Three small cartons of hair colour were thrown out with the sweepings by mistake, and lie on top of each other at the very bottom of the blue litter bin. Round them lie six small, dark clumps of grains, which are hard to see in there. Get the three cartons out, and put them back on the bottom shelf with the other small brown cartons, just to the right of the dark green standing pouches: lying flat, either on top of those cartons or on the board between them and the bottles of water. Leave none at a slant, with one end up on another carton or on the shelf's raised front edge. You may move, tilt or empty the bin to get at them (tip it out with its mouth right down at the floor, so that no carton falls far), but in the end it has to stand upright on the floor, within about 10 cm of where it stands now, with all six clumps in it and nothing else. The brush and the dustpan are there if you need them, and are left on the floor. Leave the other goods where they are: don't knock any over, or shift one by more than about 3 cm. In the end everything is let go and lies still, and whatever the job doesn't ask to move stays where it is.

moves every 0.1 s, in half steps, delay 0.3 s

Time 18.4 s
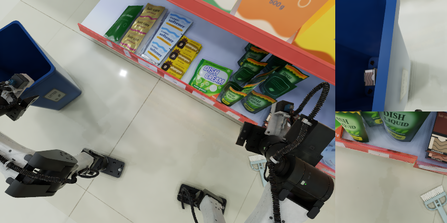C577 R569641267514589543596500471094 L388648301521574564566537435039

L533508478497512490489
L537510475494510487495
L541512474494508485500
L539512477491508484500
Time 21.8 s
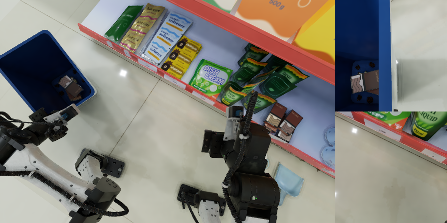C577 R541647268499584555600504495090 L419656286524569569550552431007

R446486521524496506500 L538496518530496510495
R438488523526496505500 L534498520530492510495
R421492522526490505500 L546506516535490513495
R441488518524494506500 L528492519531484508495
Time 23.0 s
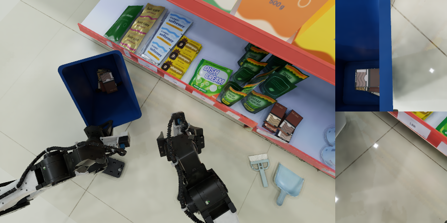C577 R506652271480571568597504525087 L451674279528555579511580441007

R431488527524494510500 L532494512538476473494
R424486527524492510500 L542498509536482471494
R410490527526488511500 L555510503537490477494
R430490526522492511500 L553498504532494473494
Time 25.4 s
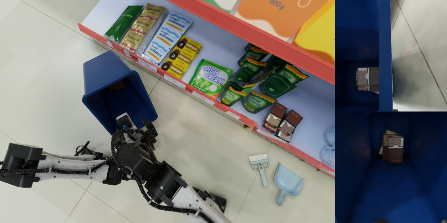C577 R468655276457550575587500550084 L464689279515531594517593467007

L497492503507500502495
L497492503
L497494503
L499496502
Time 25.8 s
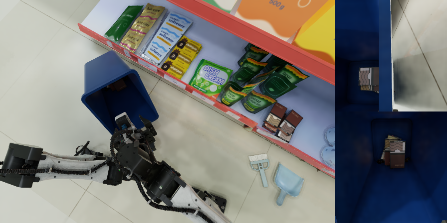C577 R467654277456548576587499550084 L465688279515529594517593468007

L499498502
hold
R494514516
R486528533
R477542552
R472546564
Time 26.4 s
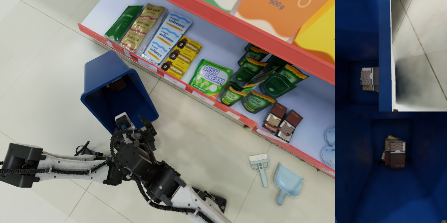C577 R467654277456548576587499550084 L465688279515528595517594469007

R467542569504498505500
R473520551505496509500
R471516552507494509500
R470516556507494510500
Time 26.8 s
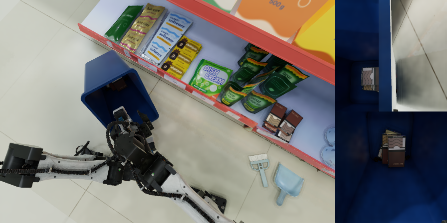C577 R464664285460551576588496548084 L465688279516528595517594470007

R465528570505496509500
R469518554504496507500
R466506557505494511500
R458490568510494514500
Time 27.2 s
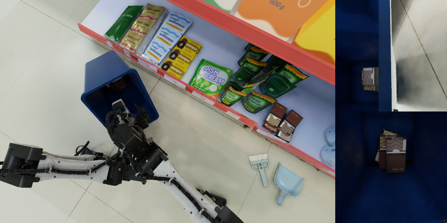C577 R460673293460551576587496548084 L465688279516528595516594470007

R455494583511496516500
R462492566510496512500
R465494562508496512500
R465488562510494512500
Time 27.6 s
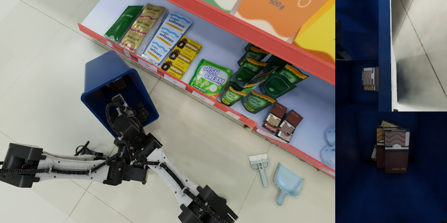C577 R457681301460552576587496549084 L465687279516527595516594470007

R462490566510496512500
R469494560507496510500
R473492551507496510500
R478480539507496510500
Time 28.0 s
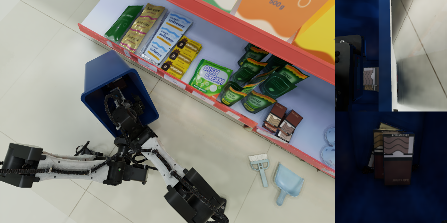C577 R453686309460551576587496549084 L465687279516527595516594470007

R481476536507496510500
R480476534507496509500
R481480536505496509500
R482484534505496509500
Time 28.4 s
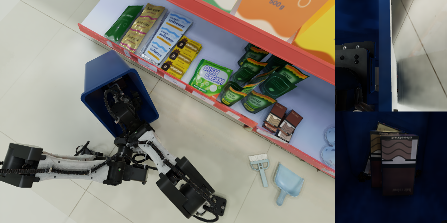C577 R451689312459550576587496549084 L465687279516527595516594470007

R484486533504496507500
R484486533504496507500
R484484533505496509500
R487480528505498509500
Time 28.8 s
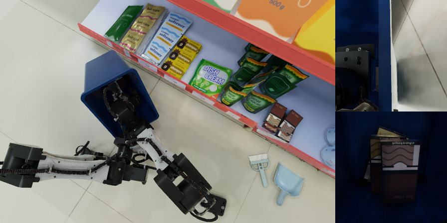C577 R450690315459550576587496549084 L465687279516527595516594470007

R488478524504498507500
R489474522504498507500
R489474522504498507500
R491476519504496507500
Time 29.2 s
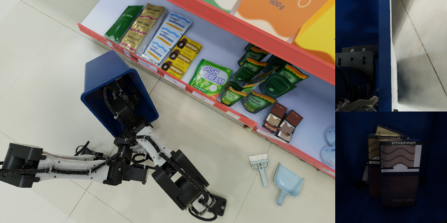C577 R449692316459550576587496549084 L465687279516527595516594471007

R491478519504496507500
R494482514502498506500
R494488510
R497496503
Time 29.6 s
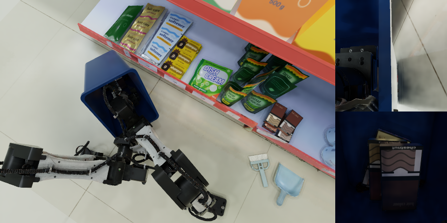C577 R448690318458548577587497550084 L465687279516527595516594471007

hold
R501506498
R501506498
R502504499
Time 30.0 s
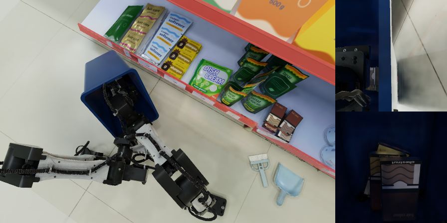C577 R447688319456546577586498551084 L465687279516527595516594471007

R502504499
R501504498
R502504499
R502504499
R502504499
R502504499
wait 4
R495518520501506498494
R492530538503510495494
R489534542504512493500
R492528539505512495500
R493512535506508498500
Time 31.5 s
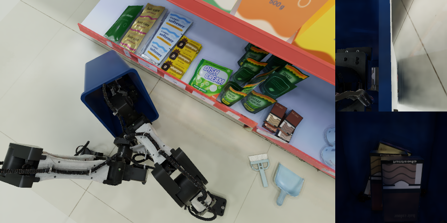C577 R446690321457547577586498550079 L465687279516527595516594471007

R493504533506506500500
R495502528506504500500
R497504526504504499500
R498500517504504499500
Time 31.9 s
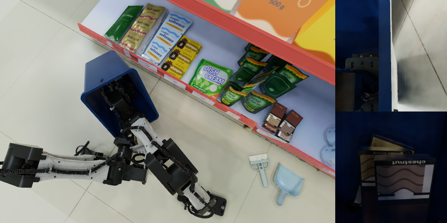C577 R444696326460548578588496548079 L465687279516527595516594471007

R498498515
R498500515
R497504518
R497508518
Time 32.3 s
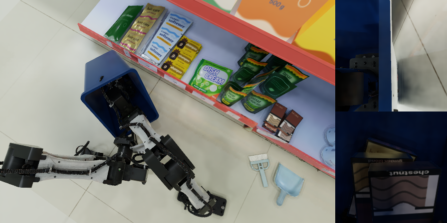C577 R443697329460548578588496547079 L465687279516527595516594471007

R501508512
R504504507
R505500505
R505498505
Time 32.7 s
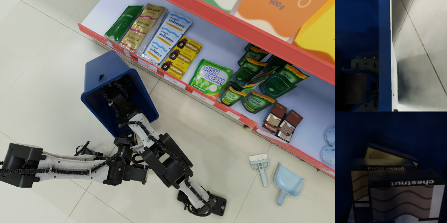C577 R442699331460547579588496547079 L465687279516527595516594471007

R504498505
R504498505
R504496505
R503498503
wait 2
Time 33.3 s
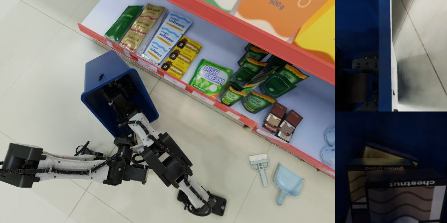C577 R442699331461547579589496546079 L465687279516527595516594471007

hold
hold
hold
R500500500500500500460
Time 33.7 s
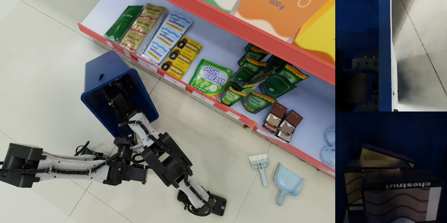C577 R442698332462547580589495546079 L465687279516527595516594471007

R500500500500500500460
R499500498500500500460
R498500499500498500460
R499502498500498500460
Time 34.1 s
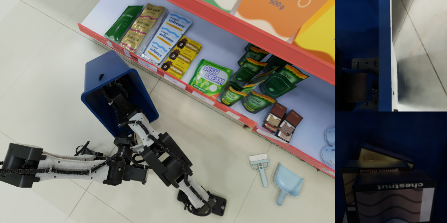C577 R442698332462547580589495545045 L465687279516527595516594471007

R499500498500500500460
R501492489
R505484480501498502490
R514460455
